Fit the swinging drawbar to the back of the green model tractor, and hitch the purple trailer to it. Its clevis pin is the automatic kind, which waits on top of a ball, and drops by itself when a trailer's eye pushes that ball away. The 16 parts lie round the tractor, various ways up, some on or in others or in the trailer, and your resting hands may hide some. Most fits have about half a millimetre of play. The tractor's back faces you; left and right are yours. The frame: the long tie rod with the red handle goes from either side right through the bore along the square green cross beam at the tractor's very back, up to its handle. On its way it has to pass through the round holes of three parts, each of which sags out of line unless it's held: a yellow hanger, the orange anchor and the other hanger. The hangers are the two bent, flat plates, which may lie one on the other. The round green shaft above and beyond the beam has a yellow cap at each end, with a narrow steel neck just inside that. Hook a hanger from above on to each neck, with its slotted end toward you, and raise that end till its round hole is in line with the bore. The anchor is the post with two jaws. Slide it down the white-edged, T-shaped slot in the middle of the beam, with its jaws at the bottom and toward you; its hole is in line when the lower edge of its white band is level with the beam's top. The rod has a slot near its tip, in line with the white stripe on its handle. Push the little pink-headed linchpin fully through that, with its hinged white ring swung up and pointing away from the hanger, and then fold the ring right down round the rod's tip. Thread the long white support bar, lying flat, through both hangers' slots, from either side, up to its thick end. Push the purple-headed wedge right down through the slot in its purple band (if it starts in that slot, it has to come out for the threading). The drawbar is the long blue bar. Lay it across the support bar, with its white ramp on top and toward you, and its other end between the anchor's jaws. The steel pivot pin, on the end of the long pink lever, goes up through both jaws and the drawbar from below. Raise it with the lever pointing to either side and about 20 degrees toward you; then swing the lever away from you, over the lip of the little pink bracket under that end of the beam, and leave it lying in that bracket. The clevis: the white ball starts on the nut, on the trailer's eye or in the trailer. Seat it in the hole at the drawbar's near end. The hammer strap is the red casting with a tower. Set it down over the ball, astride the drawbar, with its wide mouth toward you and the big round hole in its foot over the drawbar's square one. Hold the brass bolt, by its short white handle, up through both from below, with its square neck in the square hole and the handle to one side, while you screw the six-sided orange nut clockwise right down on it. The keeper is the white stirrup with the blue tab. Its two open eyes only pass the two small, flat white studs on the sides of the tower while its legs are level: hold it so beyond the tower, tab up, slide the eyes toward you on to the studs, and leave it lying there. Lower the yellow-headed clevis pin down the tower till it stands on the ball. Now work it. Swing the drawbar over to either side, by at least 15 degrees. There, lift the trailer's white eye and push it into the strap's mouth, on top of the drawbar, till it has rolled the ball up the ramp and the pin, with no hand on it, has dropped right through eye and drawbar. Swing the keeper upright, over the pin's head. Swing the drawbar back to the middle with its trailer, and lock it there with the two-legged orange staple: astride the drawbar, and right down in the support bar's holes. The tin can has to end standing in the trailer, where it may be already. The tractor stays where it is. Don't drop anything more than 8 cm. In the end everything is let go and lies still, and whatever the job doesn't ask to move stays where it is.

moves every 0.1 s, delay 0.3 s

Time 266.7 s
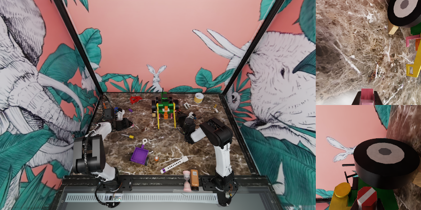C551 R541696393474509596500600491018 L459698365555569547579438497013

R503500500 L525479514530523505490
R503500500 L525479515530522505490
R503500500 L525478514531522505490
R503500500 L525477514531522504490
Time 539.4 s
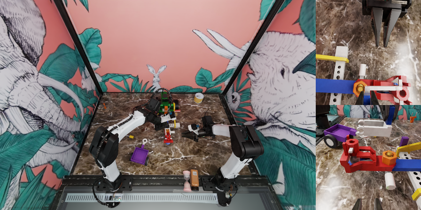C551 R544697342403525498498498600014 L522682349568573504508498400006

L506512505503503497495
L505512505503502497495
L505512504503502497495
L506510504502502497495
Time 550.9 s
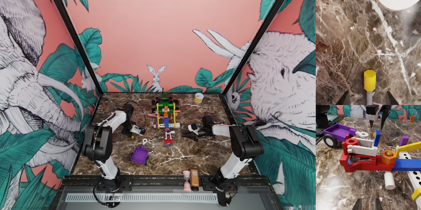C551 R544698342403525499498498600014 L458708348507600499472501404042

hold
hold
hold
L501508500
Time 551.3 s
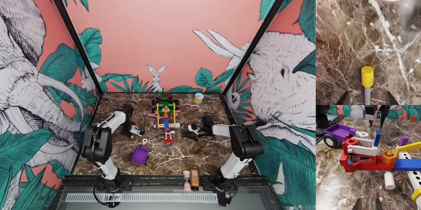C551 R544698342403525499498498600014 L457708348505600500472501404042

L502514500
L503518500
L503516501
L503515502
L503516501
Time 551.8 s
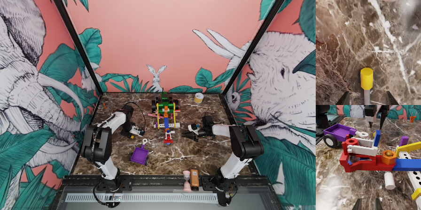C551 R544698342403525499498498600014 L457709347505600500472502404042

L503517500
L503517500497501500500
L503517500
L503516499
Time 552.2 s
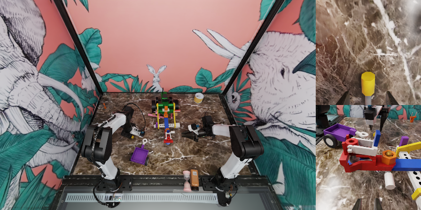C551 R544698342403525499498498600014 L457712348506600502472503404042

L503513498
L503510498
L503508499
L503508498
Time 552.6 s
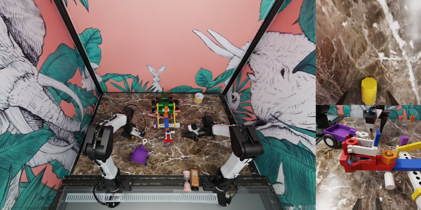C551 R544698342403525499498498600014 L457715348505600501472503404042

L503508497
L502507497
L502503499
L501501499
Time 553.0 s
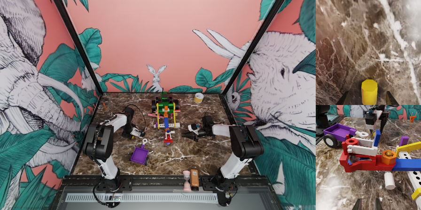C551 R544698342403525499498498600014 L457716348505600501472502404042

hold
hold
hold
L501500499500500500460
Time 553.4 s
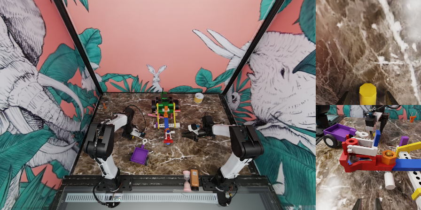C551 R544698342403525499498498600014 L457717348505600499472501404042

L501500500500500500460
L501500499500500500481
L501500500500500500484
L501500500500500500484
L500500500500500500484
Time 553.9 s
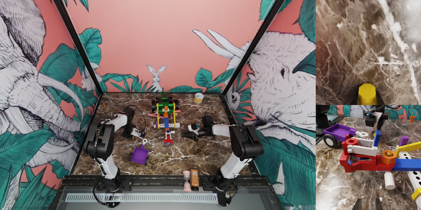C551 R544698342403525499498498600014 L457717348505600499472501404017

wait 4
L500486500
L500473499
L509458497500498494490
L518446497502496488490
L529445494503493481490
L536450490502492476490
L540457487500491473490
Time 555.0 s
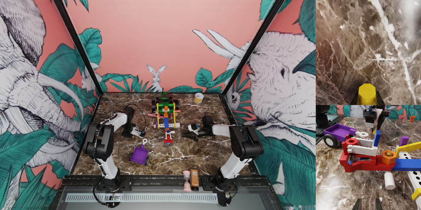C551 R544698342403525499498498600014 L458712348507600498472500404017

L542459488500491472490
L543460490501490471490
L544460490501490470490
L544462490501490470490
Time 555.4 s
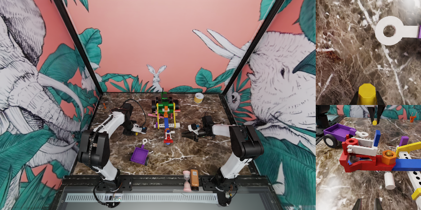C551 R544698342403525499498498600014 L467700346527596502479508403017

L544462493502490469490
L545462495503490469490
L544461496503490468490
L544459498504490468490
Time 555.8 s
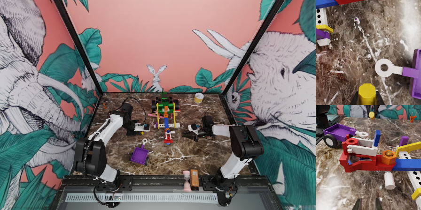C551 R544698342403525499498498600014 L479691342550586505490512401017

L544458500504490468490
L544457502505490468490
L543456503506490467490
L542455505506489467490
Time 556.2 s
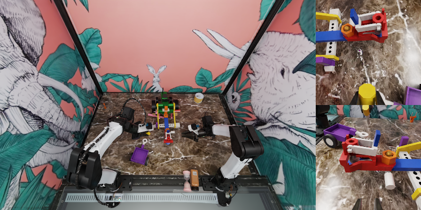C551 R544698342403525499498498600014 L491685338570571511503512401017

L541452506507489466490
L541449507508489466490
L538447508509489466490
L527450512510490473490
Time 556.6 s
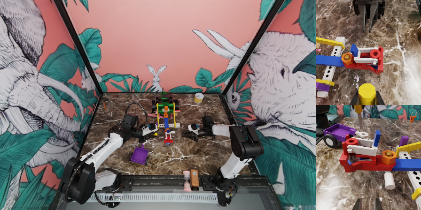C551 R544698342403525499498498600014 L503680334584551518515509402017

L522450514511489475490
L519453513510489476490
L518461510508490478490
L515466509507491481490
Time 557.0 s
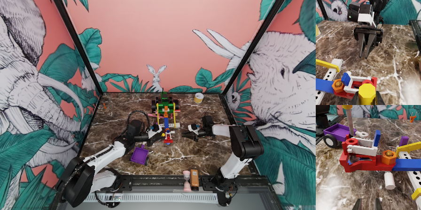C551 R544698342403525499498498600014 L514675332592531523523504403017

L510469511508491483490
L507472510509491484490
L505478509508492486490
L505479508508493486490
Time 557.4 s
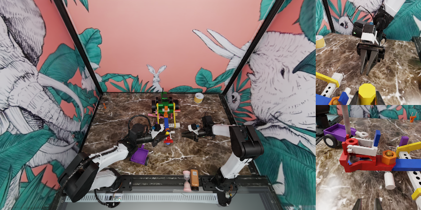C551 R544698342403525499498498600014 L520671332594518529529502404017

L505479508508494486490
L504478507508494487490
L502477506507495489490
L499476507507495490490
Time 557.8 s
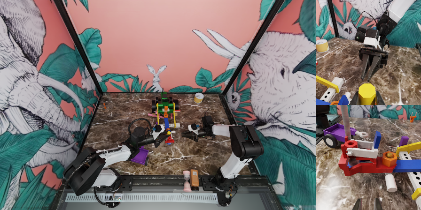C551 R544698342403525499498498600014 L522672333594511533533501406017

L498475507507496491490
L498476506507496492490
L498476506507496493490
L498476506507496493490
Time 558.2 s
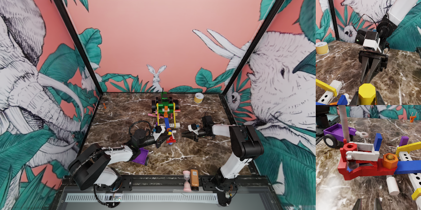C551 R544698342403525499498498600014 L523673333594507534534500406017

L498478506507496493490
L498480505506497494490
L499485503504498496490
L500492500
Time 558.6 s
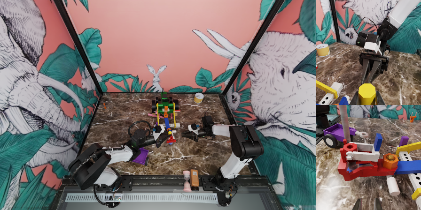C551 R544698342403525499498498600014 L523671333593504535535500406017

L501496499
L501498499
hold
hold
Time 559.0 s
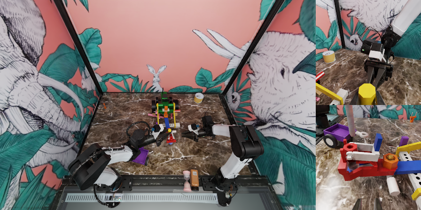C551 R544698342403525499498498600014 L523667335592499538538503408017

hold
L506500499500499501490
L509501499499497501490
L509502500499497502490
L507505503499495502490
L506507505498494503490
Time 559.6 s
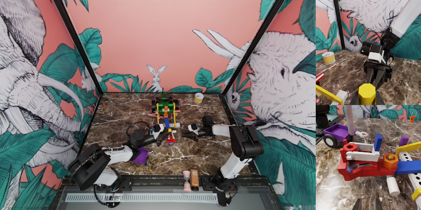C551 R544698342403525499498498600014 L524666334593498538538503408017

L507509504498493503490
L506512505498494504490
L504516506498495504490
L502518506498496504490
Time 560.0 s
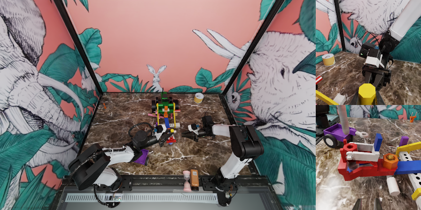C551 R544698342403525499498498600014 L527665333592497540540503409017

L502516505498497504490
L501511503499498503490
L501508502
L501508502
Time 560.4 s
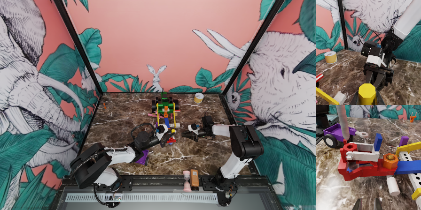C551 R544698342403525499498498600014 L528667334590499544544503410017

L501508502
L501508501
L501506501
L500503500
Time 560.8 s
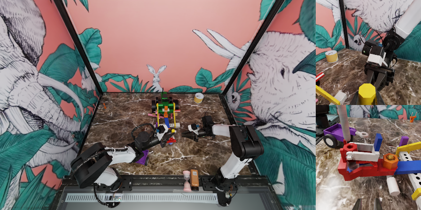C551 R544698342403525499498498600014 L528667334589500545545502411017

hold
hold
hold
hold
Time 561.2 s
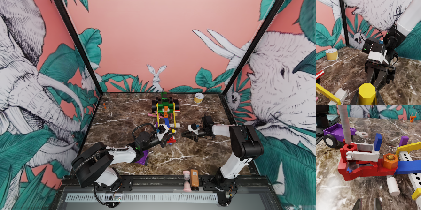C551 R544698342403525499498498600014 L528669334589501545545503411017

hold
L500503500
L500505501
L500507501
L499508500
L498505500
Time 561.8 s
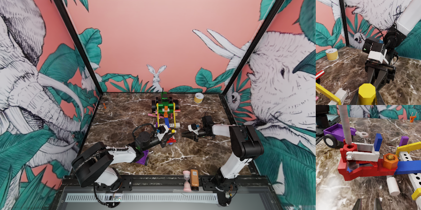C551 R544698342403525499498498600014 L528669334589501545545503411017

L498505499
L497504499
L497503499
L497500499
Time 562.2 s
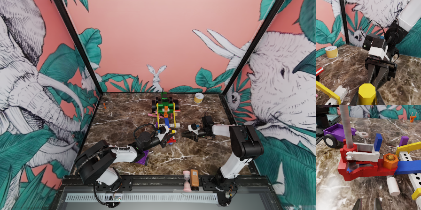C551 R544698342403525499498498600014 L528672335589503545545503411017

L497500498
L497500498
L497500499
L498500499
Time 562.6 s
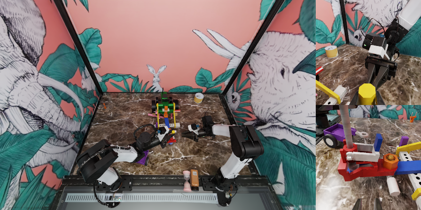C551 R544698342403525499498498600014 L529672335589503545545503411017

hold
hold
hold
hold
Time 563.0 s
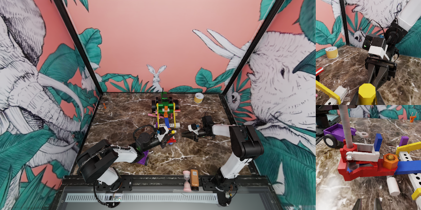C551 R544698342403525499498498600014 L528672335589501545545503411017

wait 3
L500506499
L500510500
L500512500
L500509500
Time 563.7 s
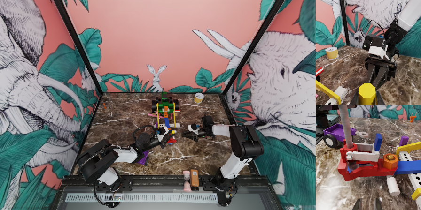C551 R544698342403525499498498600014 L528672334589501545545503411017

L500506499
L500507499
L500510499
L500511499
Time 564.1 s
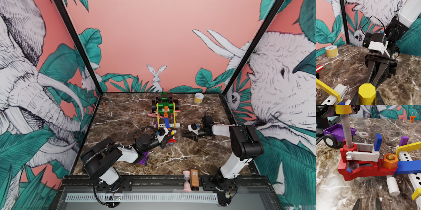C551 R544698342403525499498498600014 L528675335589501545545504411017

L500508499
L501505499
L501503499
L501502499
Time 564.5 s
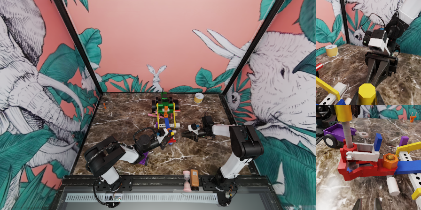C551 R544698342403525499498498600014 L528677335589501546546504411017

L501502499
L501502499
L501502499
L501502499
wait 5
L500501499499501500514
L500501499499501500512
L500501499499501500510
L499500502
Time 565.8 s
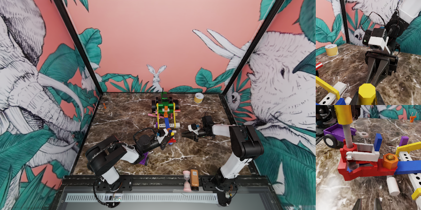C551 R544698342403525499498498600014 L528678335589501546545504411017

L498500504
L498500504
R491504500501497497500 L489499499501497500500
R481507500501494494500 L479499495501497500500
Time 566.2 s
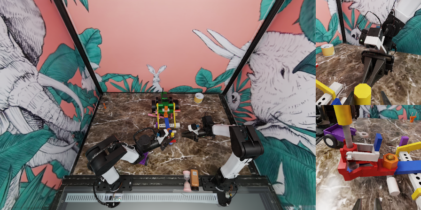C551 R544698342403525499498498600014 L529678333590501543543503410029

R473510503501493490500 L469499490499496502500
R470512504501492488500 L465493488498495502500
R481510505500496490500 L467494489494492505500
R491508505499499493500 L469504492489489509500
R499507502498501495500 L469516495483486513500
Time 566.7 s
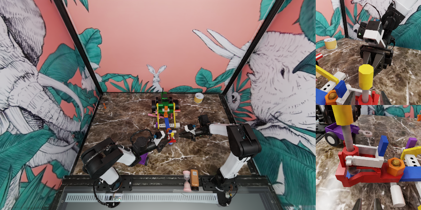C551 R538699342405530492491496600014 L522680331589505545545502411029

R500505501498501497500 L467528496479485517500
R499503501498501498500 L465535496477484519500
R499503501 L465536495476484520500
R499502500 L466530495477484519500
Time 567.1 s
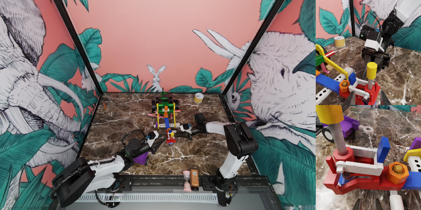C551 R535700343407535490488495599014 L512675328584510553553498415029

L465525494478484518500
L464523494479484518500
L463522493479484517500
L462519492480484517500
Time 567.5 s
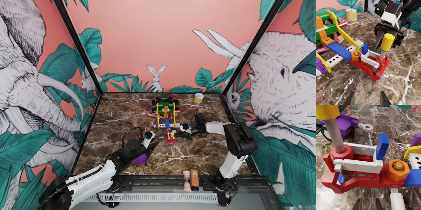C551 R535701343407536491489497599014 L502683326573534559566490425029

L461517492481484516500
L461514491482484516500
L460513492482483515500
L460512492483483515500
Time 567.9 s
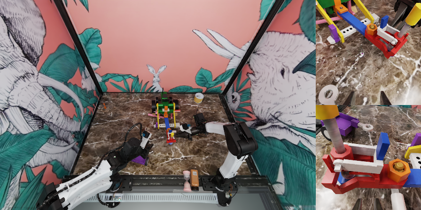C551 R535701343407537490489498599014 L493689324557557559577487437029

L460511492483484515500
L463512491484485515500
L467509491486487513500
L472505492489489511500
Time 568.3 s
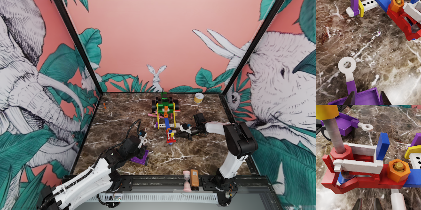C551 R535701343407537490489498599014 L483693321540574554587488452029

L479501495493492508500
L483498497495493507500
L485498498496494506500
L486497500497494505500
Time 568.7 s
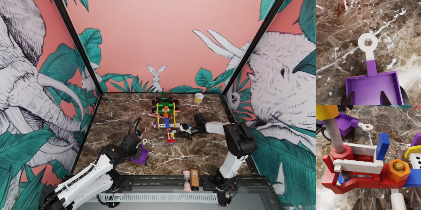C551 R535701343407537490489498599014 L474697319524586545593493464029

L486497500497494505500
L487496500497495505500
L487496500497495505500
L488495500498496505500
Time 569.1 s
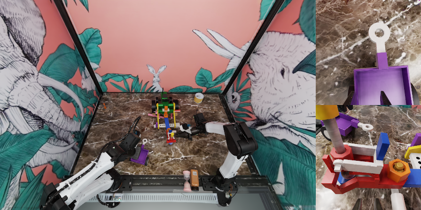C551 R535701343407537490489498599014 L471699317518590540595495469029

L491495500499497504500
L494494501501498503500
L495493503502498502500
L496492503502498501500
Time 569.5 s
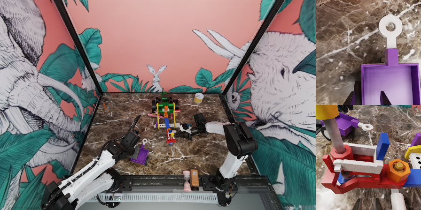C551 R535701343407537490489498599014 L468700317512593535596498472029

L496492503
L496494503
L497496501
L498498500
